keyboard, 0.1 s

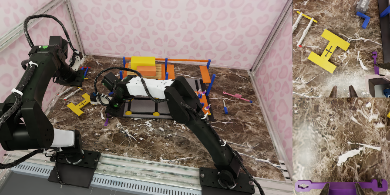R -181 706 536, -48 88 3, 8 2 100, 31. L -293 538 567, 7 91 42, 99 0 -16, 16. Camera 746, 0 74 67, 100 0 0

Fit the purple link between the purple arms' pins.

R> d10 r7 w6 e1 x31 L> x1
